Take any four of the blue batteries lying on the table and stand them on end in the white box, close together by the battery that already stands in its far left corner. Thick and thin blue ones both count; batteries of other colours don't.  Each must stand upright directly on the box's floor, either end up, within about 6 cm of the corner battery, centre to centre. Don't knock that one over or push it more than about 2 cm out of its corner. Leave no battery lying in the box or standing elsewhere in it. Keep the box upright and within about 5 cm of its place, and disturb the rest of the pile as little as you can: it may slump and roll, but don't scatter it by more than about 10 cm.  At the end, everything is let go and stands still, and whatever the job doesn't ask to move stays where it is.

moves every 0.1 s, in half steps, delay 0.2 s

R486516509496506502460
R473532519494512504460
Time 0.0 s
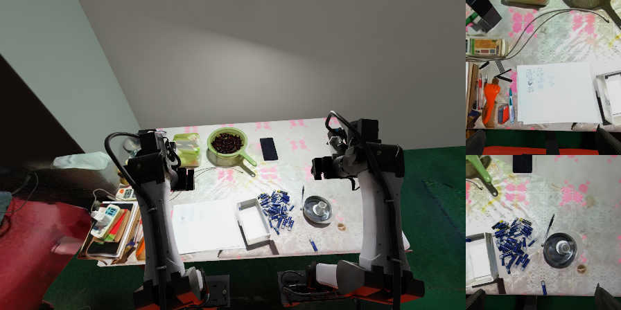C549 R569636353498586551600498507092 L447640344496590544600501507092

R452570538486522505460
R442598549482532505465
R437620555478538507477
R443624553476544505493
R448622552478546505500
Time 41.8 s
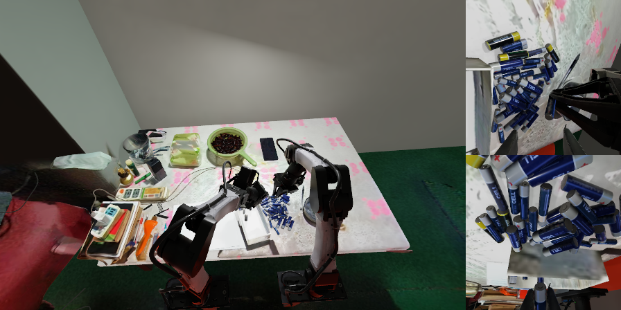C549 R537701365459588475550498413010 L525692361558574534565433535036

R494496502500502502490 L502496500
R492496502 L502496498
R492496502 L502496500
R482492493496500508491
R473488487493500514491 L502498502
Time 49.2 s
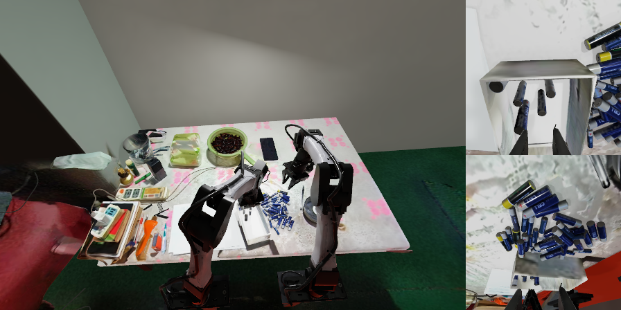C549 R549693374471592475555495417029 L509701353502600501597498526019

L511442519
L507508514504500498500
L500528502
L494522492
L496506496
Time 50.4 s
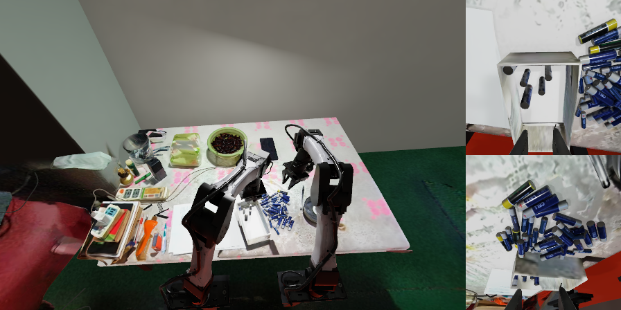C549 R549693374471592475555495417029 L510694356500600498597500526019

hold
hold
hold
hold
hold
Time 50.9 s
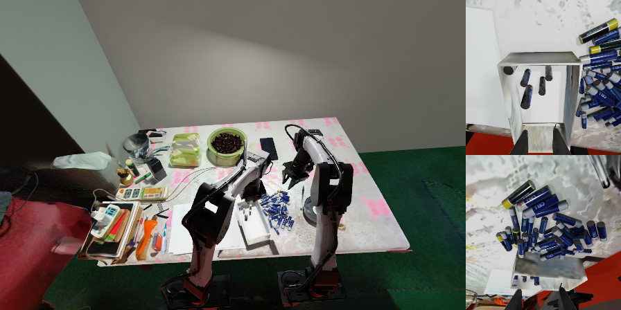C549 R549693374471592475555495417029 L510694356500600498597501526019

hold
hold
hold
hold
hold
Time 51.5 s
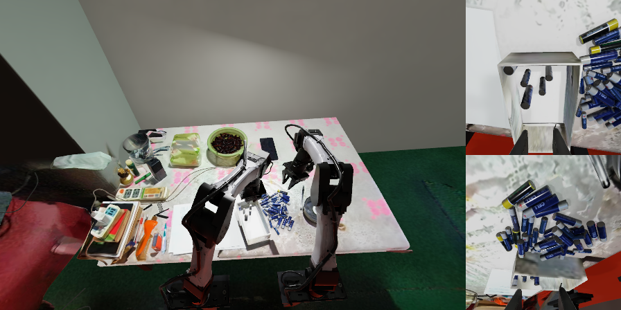C549 R549693374471592475555495417029 L510694356500600498597501526019

done
